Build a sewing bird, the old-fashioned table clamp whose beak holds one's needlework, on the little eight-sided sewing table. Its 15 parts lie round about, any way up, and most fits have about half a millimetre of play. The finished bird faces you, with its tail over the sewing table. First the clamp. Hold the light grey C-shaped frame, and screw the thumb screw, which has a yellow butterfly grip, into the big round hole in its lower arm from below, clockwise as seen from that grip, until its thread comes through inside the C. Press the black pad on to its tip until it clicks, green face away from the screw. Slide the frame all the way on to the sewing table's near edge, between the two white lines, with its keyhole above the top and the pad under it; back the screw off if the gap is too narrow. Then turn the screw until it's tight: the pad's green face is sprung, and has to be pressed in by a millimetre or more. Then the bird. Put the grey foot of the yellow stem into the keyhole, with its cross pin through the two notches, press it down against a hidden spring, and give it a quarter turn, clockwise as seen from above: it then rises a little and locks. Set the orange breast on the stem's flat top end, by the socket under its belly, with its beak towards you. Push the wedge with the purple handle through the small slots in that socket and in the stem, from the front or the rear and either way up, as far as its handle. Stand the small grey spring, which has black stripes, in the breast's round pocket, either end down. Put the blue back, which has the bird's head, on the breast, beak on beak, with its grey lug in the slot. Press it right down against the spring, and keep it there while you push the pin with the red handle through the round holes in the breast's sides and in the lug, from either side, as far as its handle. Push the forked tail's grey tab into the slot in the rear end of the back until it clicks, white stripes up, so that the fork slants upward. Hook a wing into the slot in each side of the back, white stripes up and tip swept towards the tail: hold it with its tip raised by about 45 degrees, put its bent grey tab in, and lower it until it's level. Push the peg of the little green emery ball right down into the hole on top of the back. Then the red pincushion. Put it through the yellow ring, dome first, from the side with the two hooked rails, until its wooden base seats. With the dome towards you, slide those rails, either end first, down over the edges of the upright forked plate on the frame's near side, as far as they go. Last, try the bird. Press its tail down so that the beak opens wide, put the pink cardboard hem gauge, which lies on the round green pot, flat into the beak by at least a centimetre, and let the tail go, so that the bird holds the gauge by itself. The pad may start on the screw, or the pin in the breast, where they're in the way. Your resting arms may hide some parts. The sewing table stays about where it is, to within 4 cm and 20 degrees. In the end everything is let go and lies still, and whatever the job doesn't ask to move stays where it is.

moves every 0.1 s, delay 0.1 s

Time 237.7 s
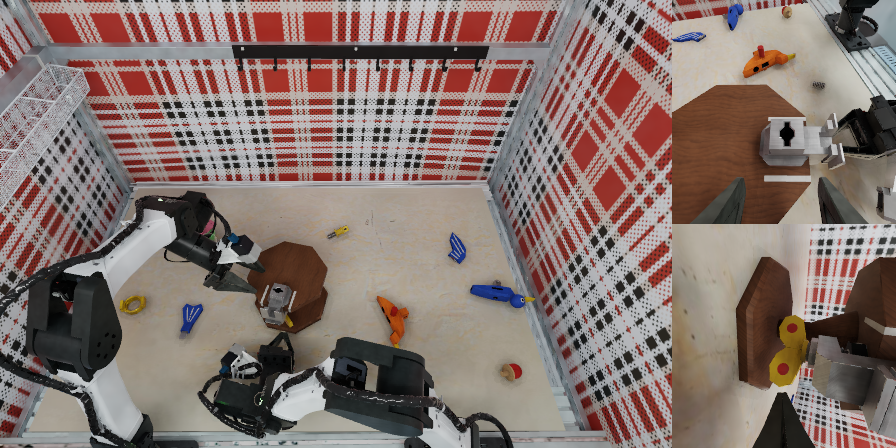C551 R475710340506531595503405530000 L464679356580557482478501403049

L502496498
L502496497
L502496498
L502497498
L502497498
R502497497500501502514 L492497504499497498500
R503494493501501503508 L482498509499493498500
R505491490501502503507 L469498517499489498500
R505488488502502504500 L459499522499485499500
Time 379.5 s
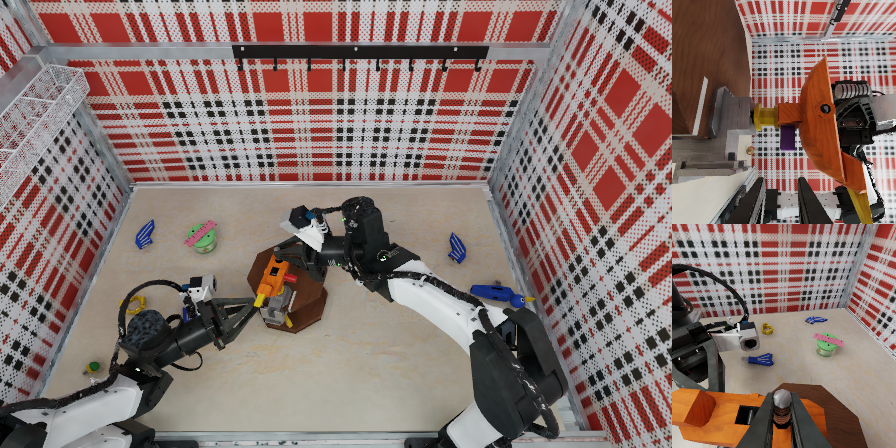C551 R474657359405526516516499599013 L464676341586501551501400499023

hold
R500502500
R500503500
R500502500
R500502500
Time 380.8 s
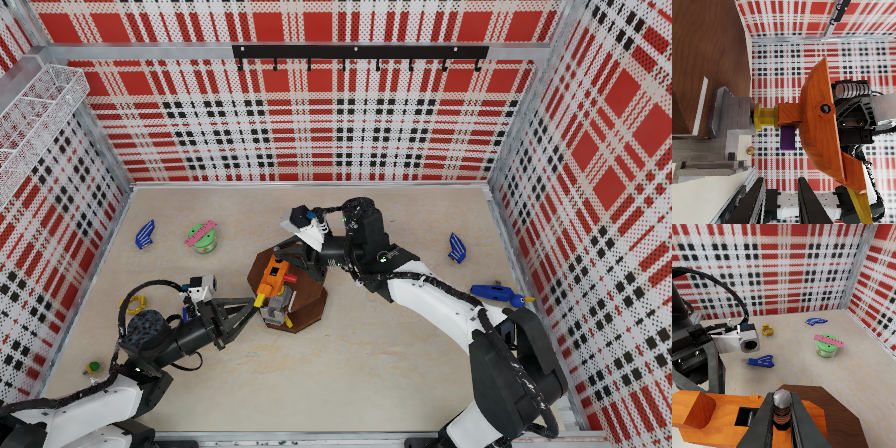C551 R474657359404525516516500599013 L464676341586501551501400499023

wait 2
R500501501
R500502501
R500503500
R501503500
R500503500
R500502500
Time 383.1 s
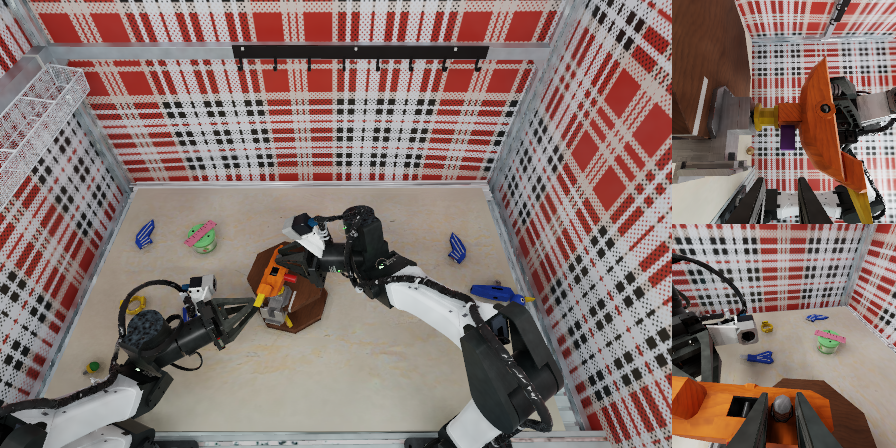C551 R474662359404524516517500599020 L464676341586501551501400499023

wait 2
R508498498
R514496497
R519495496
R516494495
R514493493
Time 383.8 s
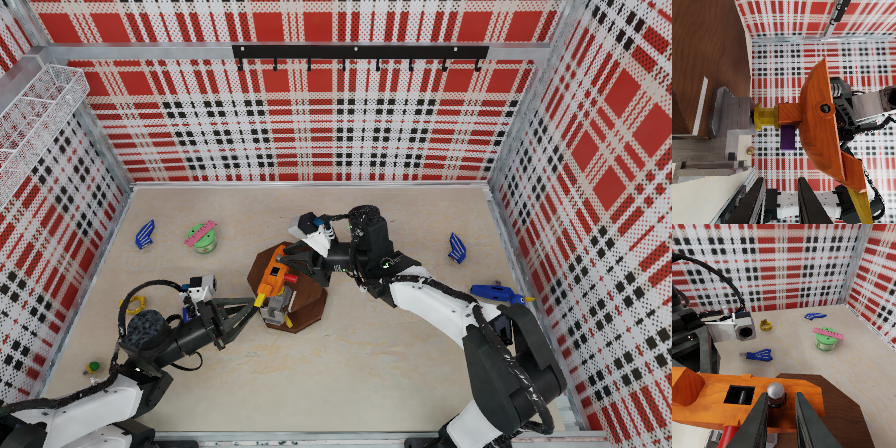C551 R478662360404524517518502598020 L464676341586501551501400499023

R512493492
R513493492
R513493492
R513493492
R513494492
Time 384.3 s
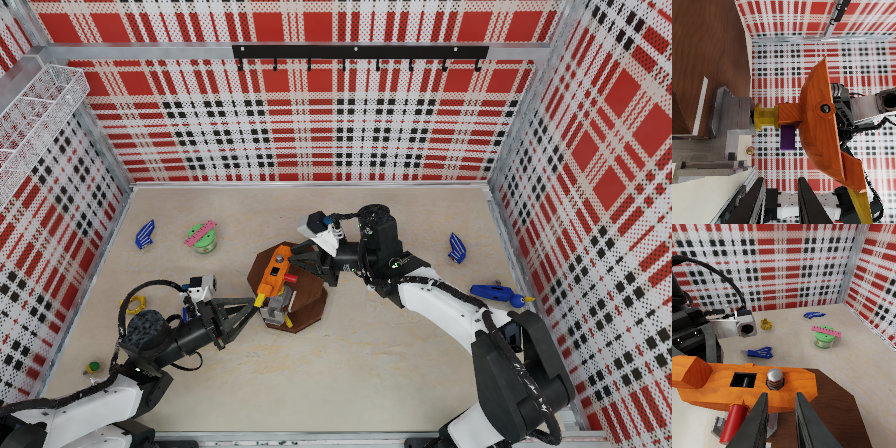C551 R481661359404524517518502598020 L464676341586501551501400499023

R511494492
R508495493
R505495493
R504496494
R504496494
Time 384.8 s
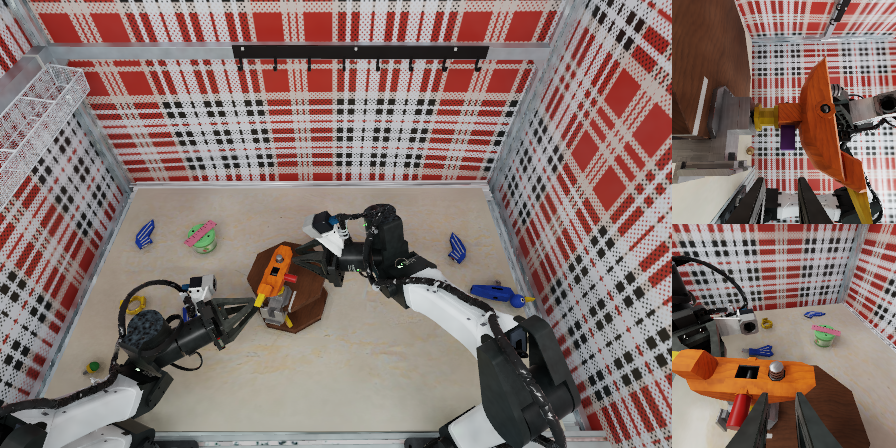C551 R483661359404524516517502598020 L464676341586501551501400499023

R504496494
R504496495
R504496495
R504495495
R504495495
R504495495
R504495495
R504495495
R504496495
R502498497
R501501498
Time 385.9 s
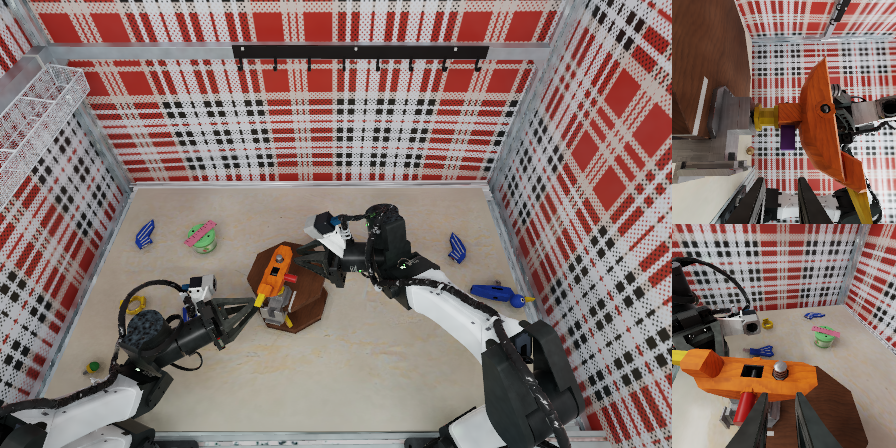C551 R484659357404524516517500599020 L464676341586501551501400499023

R500502500
hold
hold
hold
R516497497500500500528
R532494494500500500528
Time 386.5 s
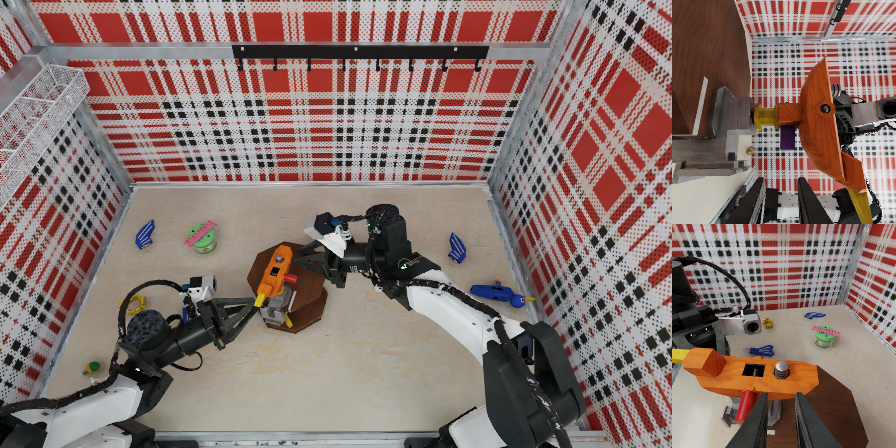C551 R485659357404524516517501599034 L464676341586501551501400499023

R549495493499500496520
R555497492499499492506
R550509493496497487500
R544516495495496483500
R543524496493495479500
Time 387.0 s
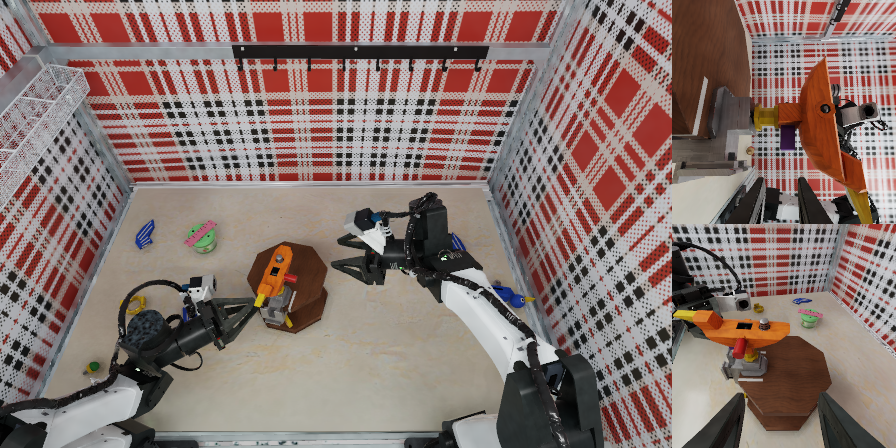C551 R506657359408533521522497598053 L464676341586501551501400499023

R545533497491495475500
R557543499488496469500
R567548498487497464500
R576551497487497460500
R580552495486497457500
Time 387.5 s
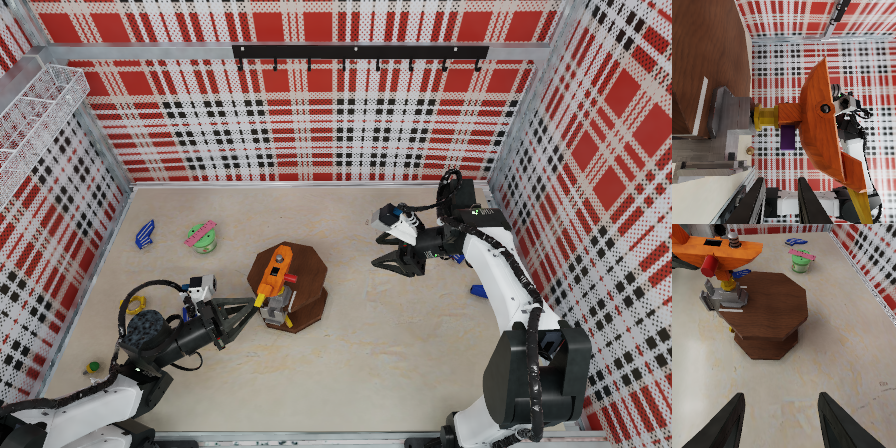C551 R529668365426564520522496597053 L464676341586501551501400499023

R582552495485496456500
R584550497485496456500
R587548499485497456500
R589546500486498455500
R589544502486498455500
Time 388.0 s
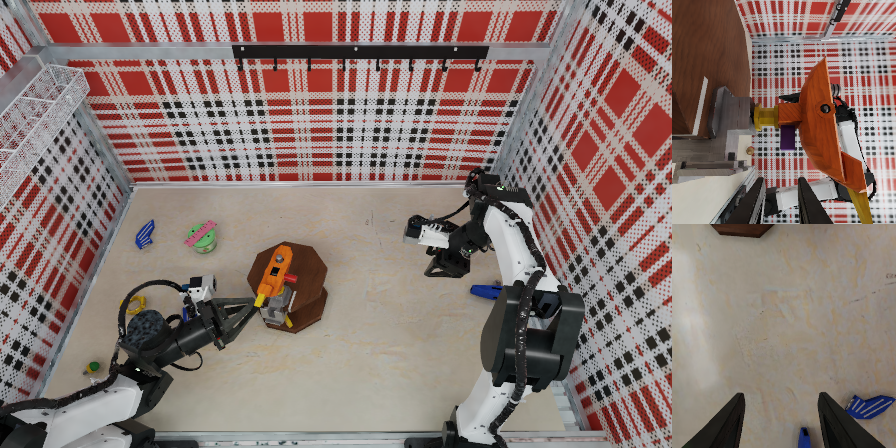C551 R561685368468594510521497598053 L464676341586501551501400499023

R590542504487499455500
R591542508488499455500
R592541511489499456500
R570538508492499467500
R548534504494499478500
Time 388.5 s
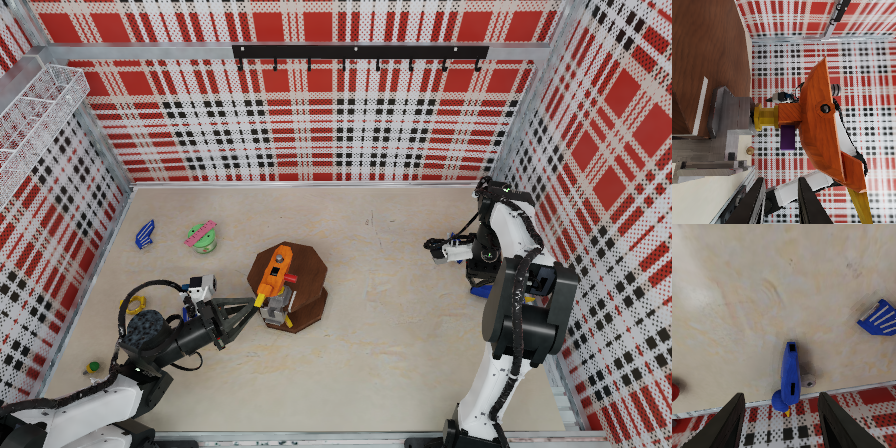C551 R591701371516599498521499598053 L464676341586501551501400499023

R527527500496498487500
R516524499496498492500
R510518498496499495500
R507514497496499497500
R505511495495500498500
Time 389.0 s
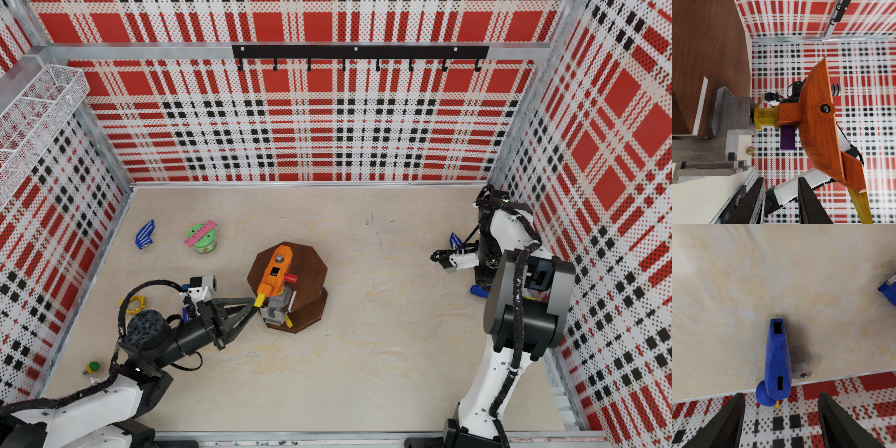C551 R597706373525597499520496598053 L464676341586501551501400499023

R504511494495500498500
R503510493494500498500
R503510493494500498500
R503510493494500498500
R503510493494500499500
R502510493494500499500
R502510493494500499500
R502510493494500499500
R502510493494500499500
R502510493494500499500
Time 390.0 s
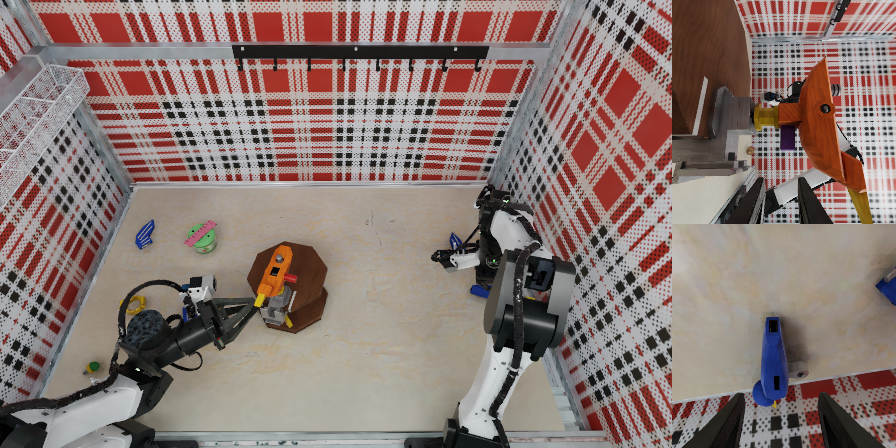C551 R598707373526597499520495598053 L464676341586501551501400499023

R502509493495500499500
R502505494496500499500
R501502495
R500501495
R500501495
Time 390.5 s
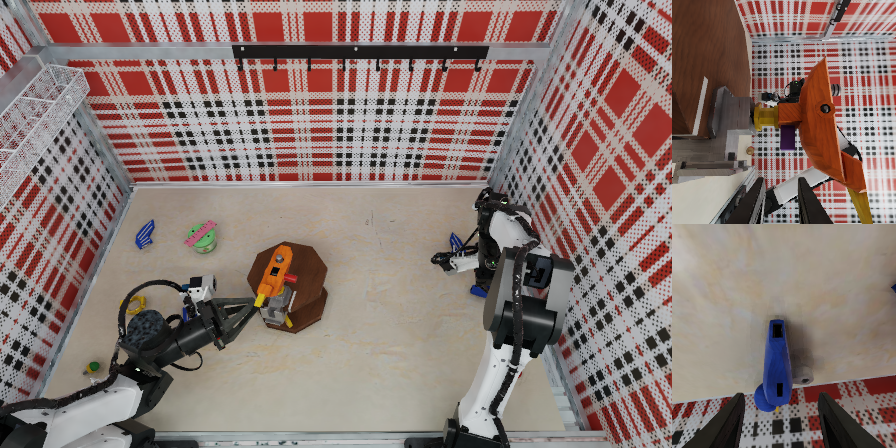C551 R598709372527596497520498598053 L464676341586501551501400499023

R500501496
R500501496
R500501495
R500501496
R500501496
R500501496
R500501496
R501510495
R503516496
R504520497
R504516501
R504512504
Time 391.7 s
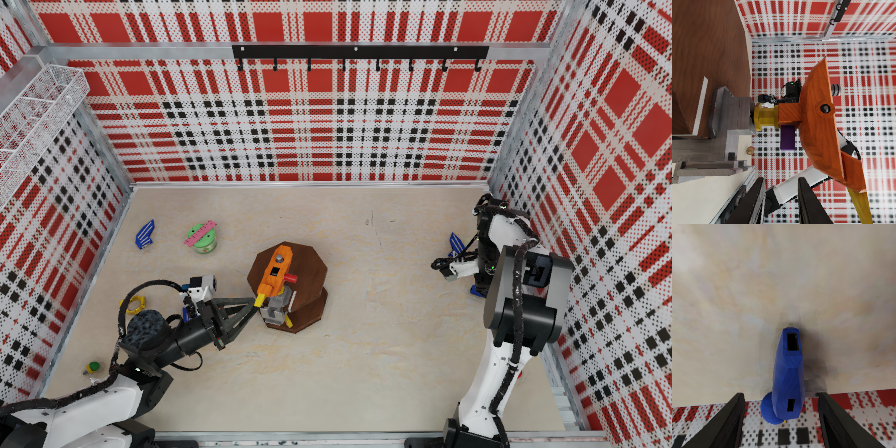C551 R599714370526596493520502598053 L464676341586501551501400499023

R504509505503499500500
R504510504
R504511503
R502510503
R501510503
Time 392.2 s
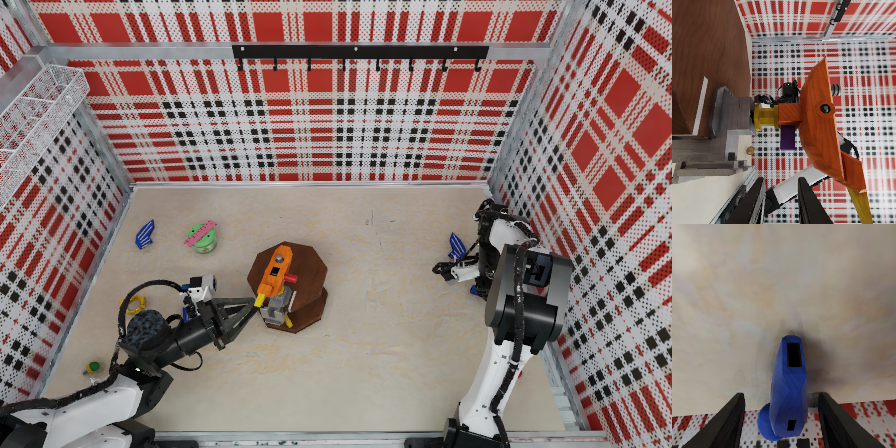C551 R600717370526596494520501598053 L464676341586501551501400499023

R501509503
R501507503
R501505504
R500503504
R500502503
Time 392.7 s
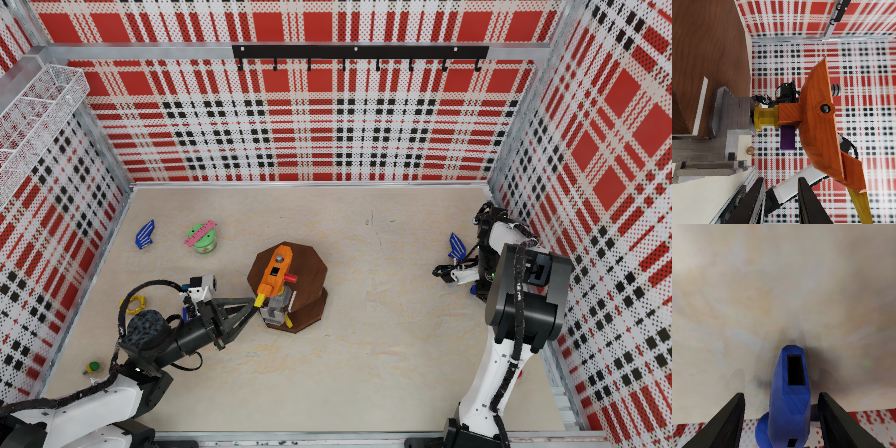C551 R601719370526596494519501598053 L464676341586501551501400499023

R500502503
R499502503
R499502502
R499502502
R499502502
R499501502
R499501502
R499501502
R499501502
R499501502
R499501502
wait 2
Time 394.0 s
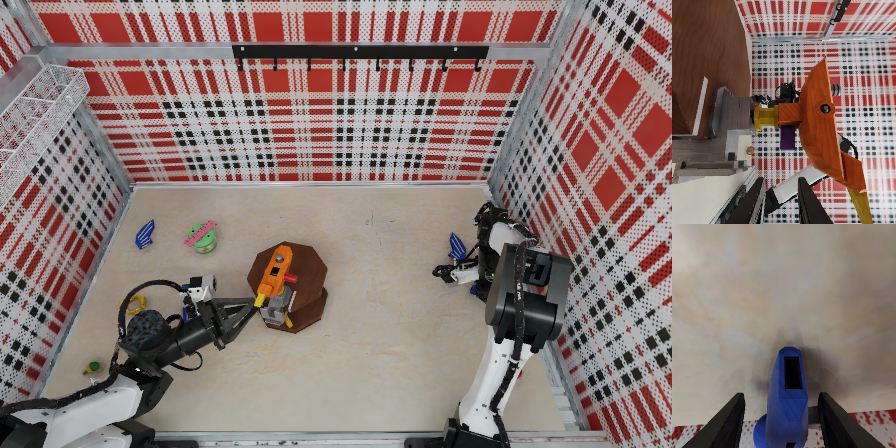C551 R601719370526596495519500598053 L464676341586501551501400499023

hold
R499500501500500500460
R500500501500500500460
R500500501500500500466
R499500500500500500474
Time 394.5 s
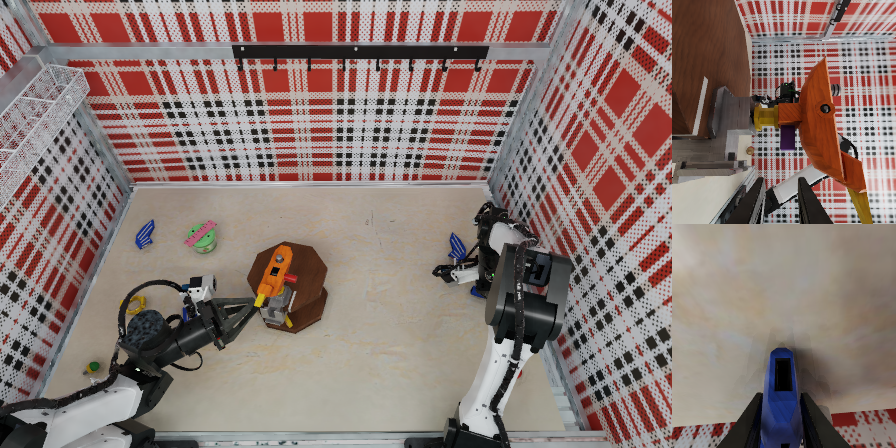C551 R601719371527596495519500598027 L464676341586501551501400499023

R499500500500500500474
R499500500500500500474
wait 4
R500492500 L499498498
R500484500 L498495497
R498474500 L498494495499500501506
R496465501501501501490 L498495495498500501506
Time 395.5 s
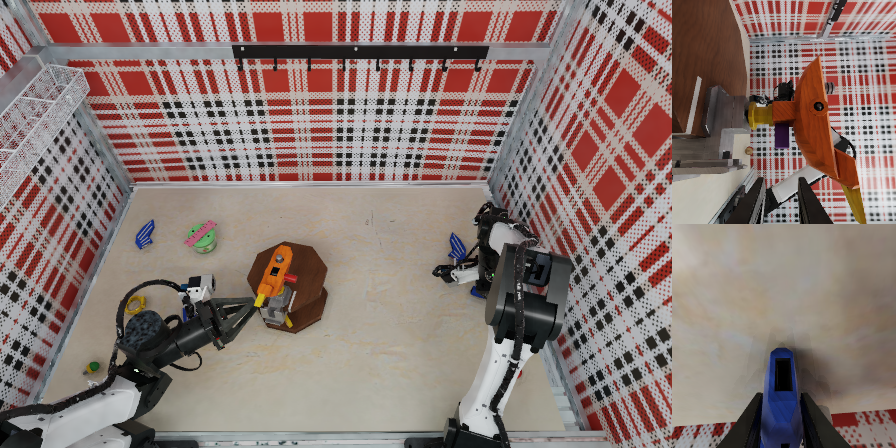C551 R601719370526596493519502598027 L464674340586499551500400497025

R474458508505503504490 L498497496497500502506
R451455511508505507490 L499497497497500502500
R428454511510507511490 L499495497497500502505
R416456508511509514490 L499493497
R416458500509513515490 L498492497498500501506
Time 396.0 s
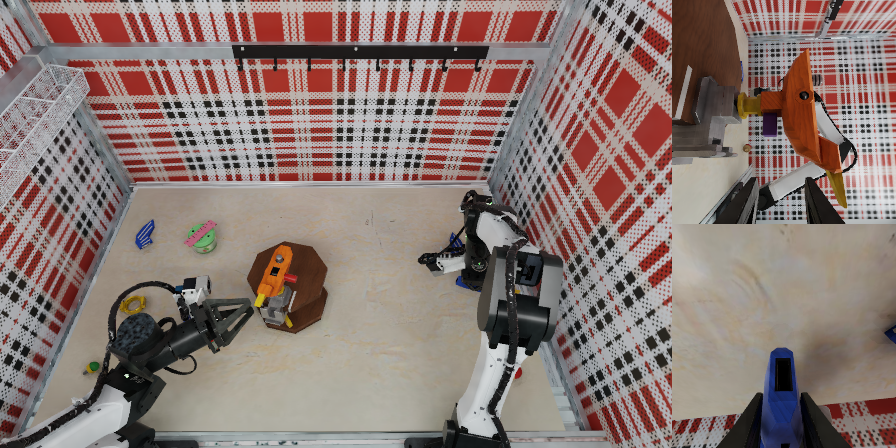C551 R583709373518598498520498598027 L463671338586500551501400498033

R418459495507515516490 L498493496498500501505
R419459487504516518490 L498491495497499502507
R420458481502517520490 L498489494497499502505
R423461470497521526490 L496485492498499502511
R426464463493525532490 L495485491497499502509
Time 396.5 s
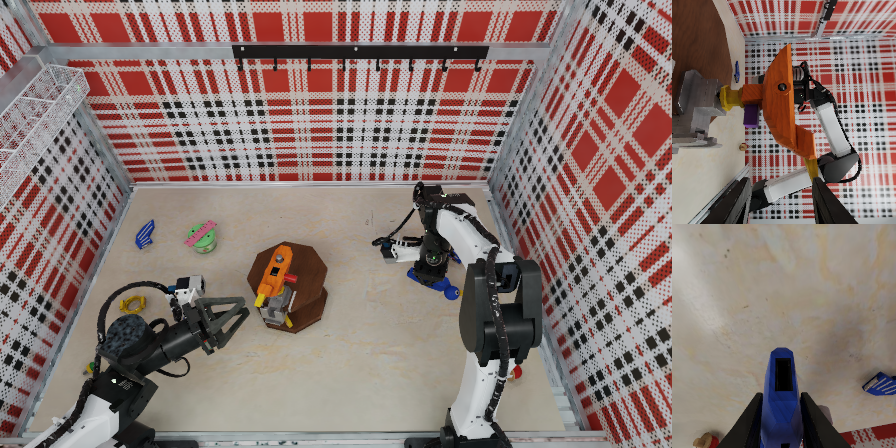C551 R551700368498600499533502594027 L461666335585499552500400497046

R434471460489528537490 L495482487495499503517
R440478456485529540490 L494479484495499504513
R446478459482528542490 L497478482493498505509
R449473466482527543490 L500483482491497507500
R454466475483525543490 L505489483488496509500
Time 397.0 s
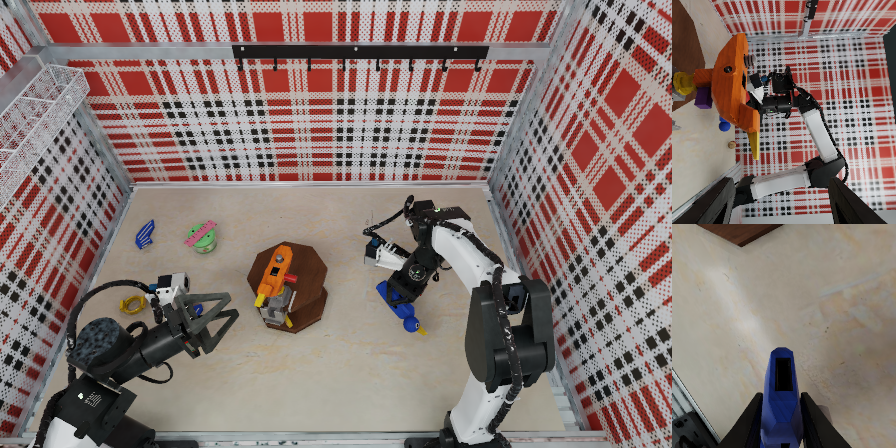C551 R531696351456589486553538576027 L460652327585498552500400496064

R460461480484524541490 L507495486486493511500
R468461486487520535490 L511499489486491513500
R473463490490516530490 L512501493486488515500
R481468497495510522490 L516507500484485517500
R487474501498506515490 L517510504483483518500
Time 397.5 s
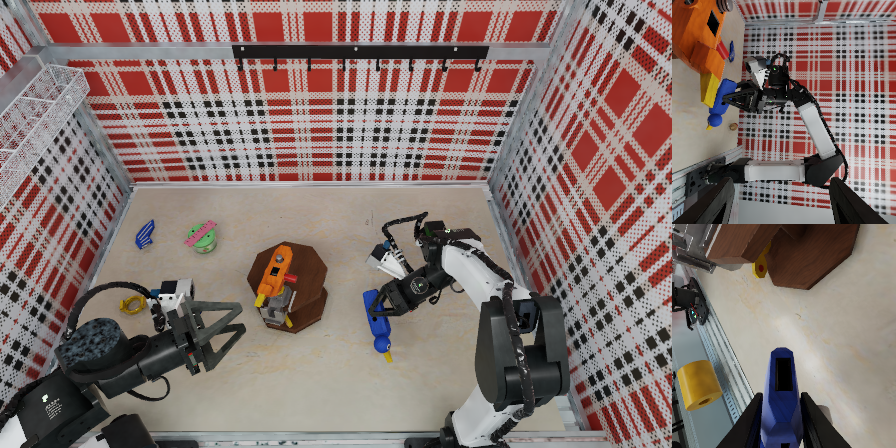C551 R522690343426565485550569552027 L469645317585515550512401509064

R491479504501504510490 L526512504486480524500
R494482504502503508490 L533511502489478529500
R495483504503502507490 L542510499498478536500
R496484503503502506490 L542511501506478541500
R496484503503502506490 L538513502519481540500
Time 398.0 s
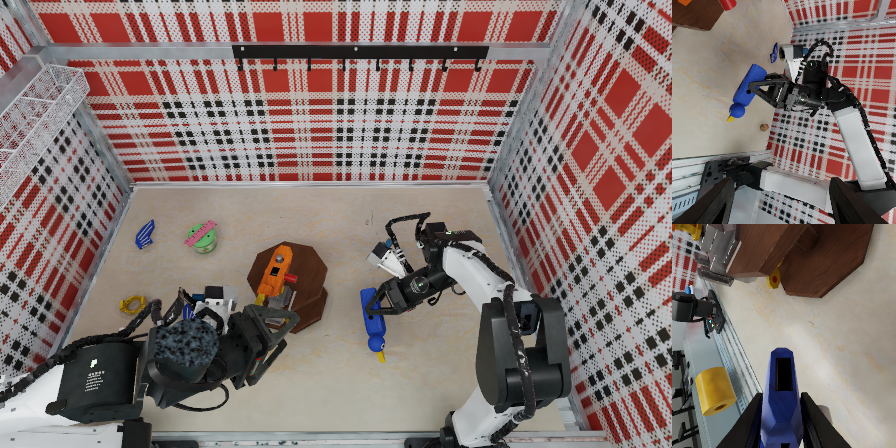C551 R521688344423562486548572551027 L493646313566549557545414523064

R496485503503502506490 L534514502529485539500
R496485502503502505490 L531525508535489536500
R496485502502502505490 L535533514539493535500
R496485502502502505490 L529551524533494530500
R496485502503502505490 L525559528527496522500
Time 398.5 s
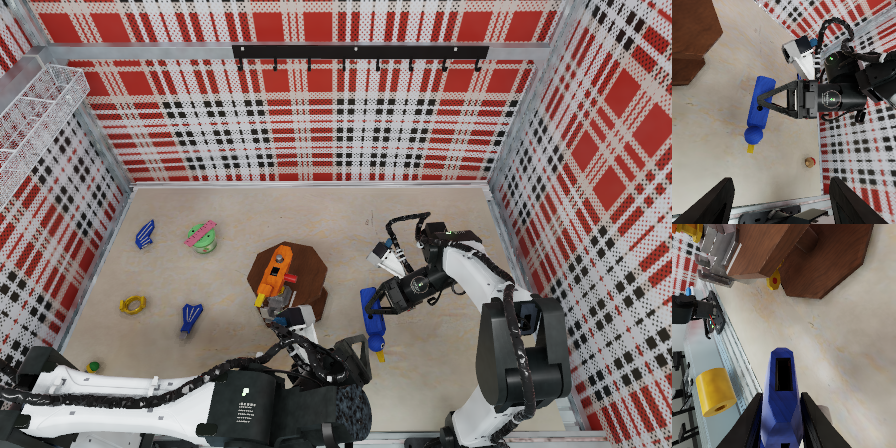C551 R521688344423562486548572550027 L512660313538548579577437501064

R496485502503501505490 L520565532521497516500
R496485502503501505490 L521565535518498512500
R496484501503501505490 L520544535513498507500
R496485501503501505490 L517525532509499503500
R496485501503501505490 L512505525506499499500
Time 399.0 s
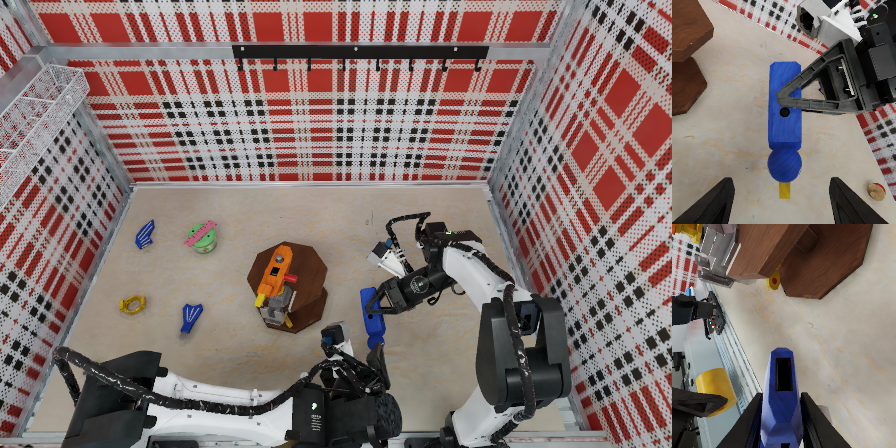C551 R521688344423562486548572550027 L519684324530539587587451492064

R496485501503501505490 L508502520505499500500
R496485501503501505490 L504508511503500503500
R496485501503501505490 L501512505502500505500
R497486502502501505490 L499512502501500505500
R498490502502501504490 L498512502500500505500
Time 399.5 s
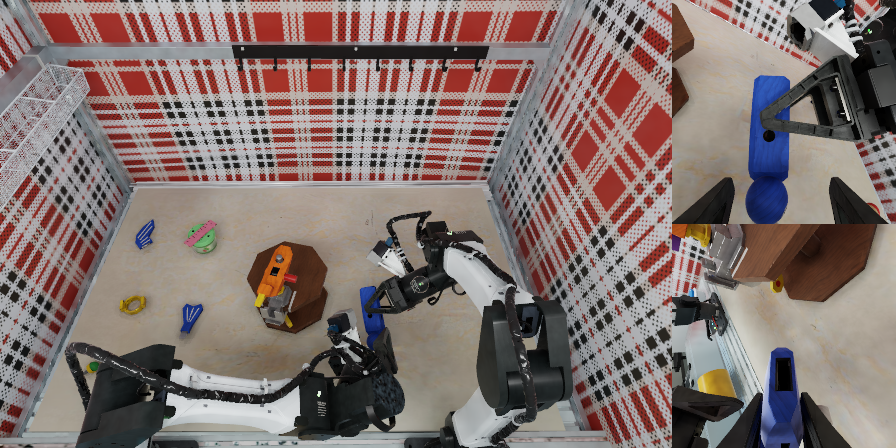C551 R520686344421560488547572551027 L522682329532534589584447490064

R499494502 L497513502500500506500
R500496502 L497513502500500506500
R500496502 L497513502500500506500
R500497502 L497513502500500506500
R500497502 L497513502500500506500
